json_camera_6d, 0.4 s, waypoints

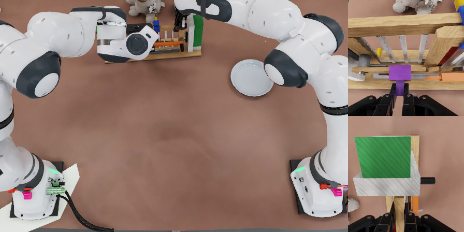R 10 -368 1343, -25 41 88, 9 91 -40, 15. L -149 -277 1381, -9 -14 99, 99 -8 8, 14. Camera 1232, -1 -41 -91
{"right": {"position": [0.010, -0.368, 1.343], "rotation": [0.963, 0.018, 0.268, 0.095, 0.911, -0.402], "gripper": 0.015}, "left": {"position": [-0.149, -0.277, 1.381], "rotation": [-0.067, -0.987, -0.144, 0.994, -0.079, 0.077], "gripper": 0.014}}

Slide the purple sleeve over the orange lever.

{"right": {"position": [0.012, -0.367, 1.343], "rotation": [0.963, 0.018, 0.268, 0.095, 0.911, -0.402], "gripper": 0.030}, "left": {"position": [-0.149, -0.277, 1.381], "rotation": [-0.067, -0.987, -0.143, 0.994, -0.079, 0.077], "gripper": 0.000}}
